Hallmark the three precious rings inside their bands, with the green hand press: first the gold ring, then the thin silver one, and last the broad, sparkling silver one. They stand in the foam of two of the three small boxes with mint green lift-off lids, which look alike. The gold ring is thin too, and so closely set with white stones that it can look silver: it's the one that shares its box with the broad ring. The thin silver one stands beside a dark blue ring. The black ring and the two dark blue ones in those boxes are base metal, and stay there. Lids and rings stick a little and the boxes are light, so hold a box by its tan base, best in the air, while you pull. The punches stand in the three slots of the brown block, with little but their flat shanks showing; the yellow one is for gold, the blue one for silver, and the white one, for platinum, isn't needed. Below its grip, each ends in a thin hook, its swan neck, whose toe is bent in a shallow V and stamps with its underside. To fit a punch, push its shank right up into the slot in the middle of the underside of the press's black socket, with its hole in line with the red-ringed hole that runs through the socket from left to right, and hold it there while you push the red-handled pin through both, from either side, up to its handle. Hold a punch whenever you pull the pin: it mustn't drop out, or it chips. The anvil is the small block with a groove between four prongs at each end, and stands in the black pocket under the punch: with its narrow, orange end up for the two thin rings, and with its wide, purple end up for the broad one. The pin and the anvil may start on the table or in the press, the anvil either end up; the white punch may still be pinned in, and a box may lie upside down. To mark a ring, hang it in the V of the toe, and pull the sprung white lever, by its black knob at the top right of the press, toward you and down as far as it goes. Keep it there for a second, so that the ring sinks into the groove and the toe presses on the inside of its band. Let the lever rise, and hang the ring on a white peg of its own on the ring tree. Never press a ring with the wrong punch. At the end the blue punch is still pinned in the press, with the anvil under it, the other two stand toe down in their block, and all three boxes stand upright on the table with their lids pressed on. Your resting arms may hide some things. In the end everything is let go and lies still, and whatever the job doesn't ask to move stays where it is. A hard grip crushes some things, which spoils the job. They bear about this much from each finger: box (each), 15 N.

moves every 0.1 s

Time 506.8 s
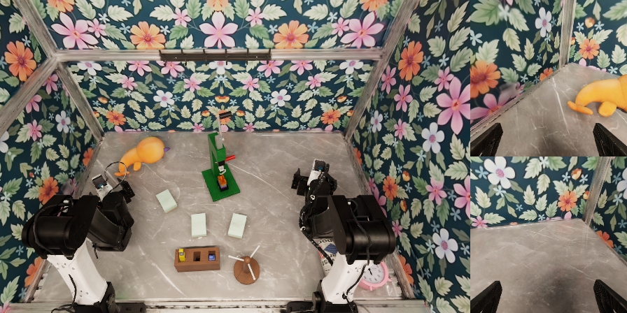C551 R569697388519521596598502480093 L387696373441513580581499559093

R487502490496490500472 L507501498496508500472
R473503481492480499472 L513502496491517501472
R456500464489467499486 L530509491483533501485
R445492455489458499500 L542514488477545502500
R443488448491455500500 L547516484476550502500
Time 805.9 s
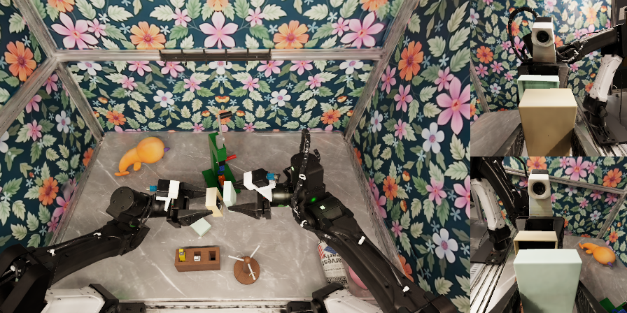C551 R498645329401514504502487599052 L485644327598483495497512401046

R514538494497496499500
R513537496496497499500
R508525495498497500500
R503514493499497500500
R500507492499496500500
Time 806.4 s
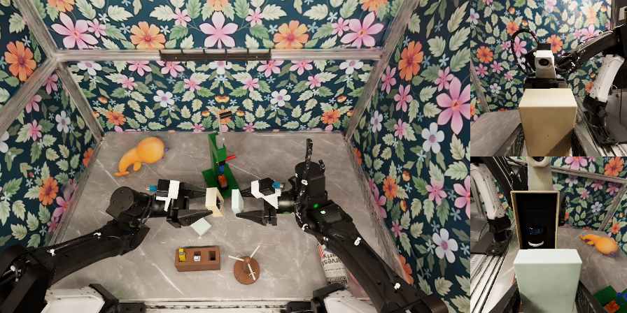C551 R502654330401515504503489599052 L485644327598483495497512401046

R500506492498497500500
R500506492497497500500
R500506493497497500500
R500506494497497500500
R500504495
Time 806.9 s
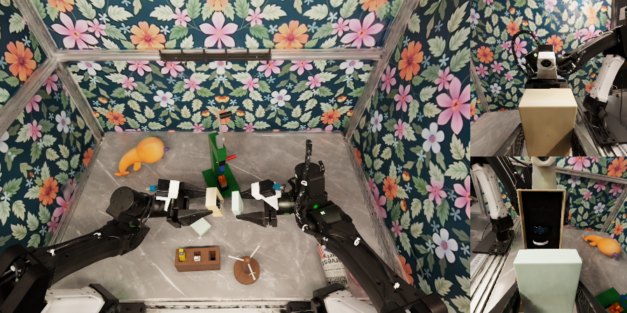C551 R502655329401515502500489599052 L485644327598483495497512401046

R500503497
R500503498
R500502499
hold
hold
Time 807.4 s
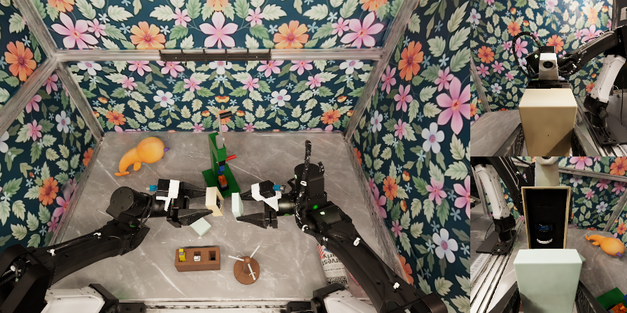C551 R502656328401515501499491600052 L485644327598482495497511401046

hold
hold
hold
R508516506500505493500
R515532512500508486500
R522554522500512474500
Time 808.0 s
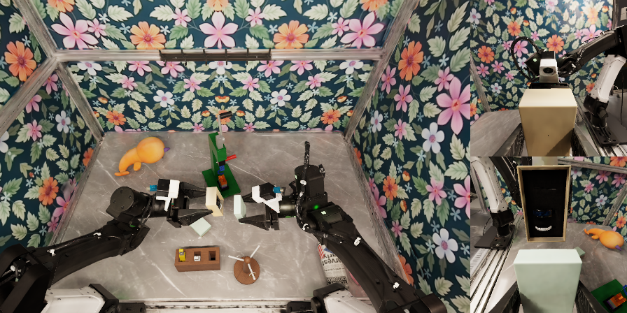C551 R504661329402522504503492600052 L485644327598482495497511401046

R524567529499514464500
R521570530499510457500
R520568527500506453500
R518564524501501451500
R517560520501498451500
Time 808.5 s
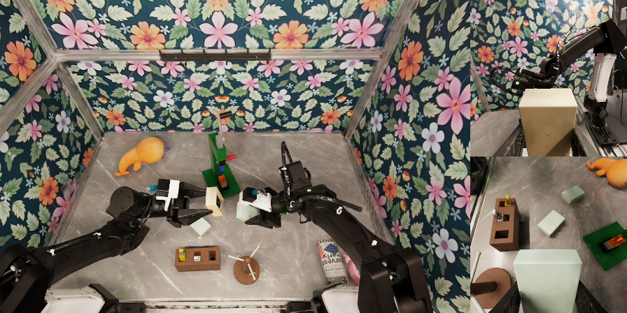C551 R509683338422562510508493599052 L485644327598482495497511401046

R519556519501496451500
R521552519501495451500
R520548519501494452500
R519545520501493452500
R510542523501493458500
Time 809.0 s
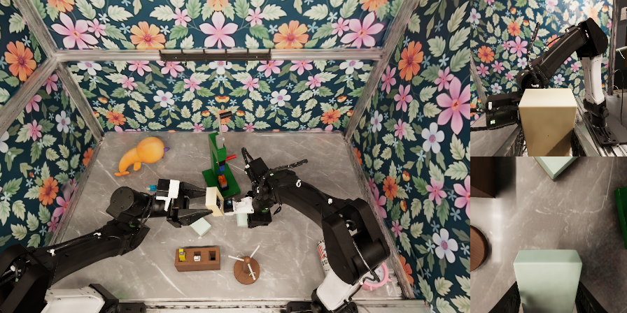C551 R511706345472596502492495600052 L485644327598482495497511401046

R502539527502493463500
R503536520502495474500
R506534511501497482500
R511525502500499488500
R509520501500500492500
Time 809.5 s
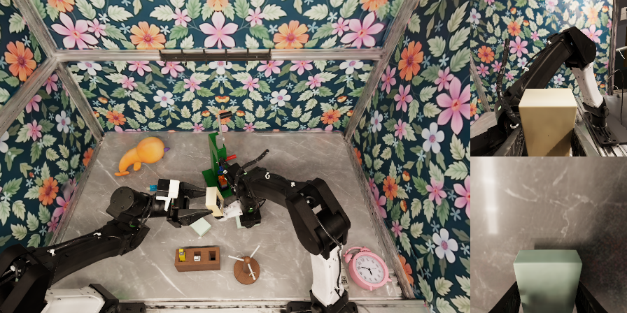C551 R511719351497600502485498599052 L485644327598482495497511401046

R506514499500499494500
R505511497499499495500
R504509497499500496500
R504508497499500496500
R504508497498500496500
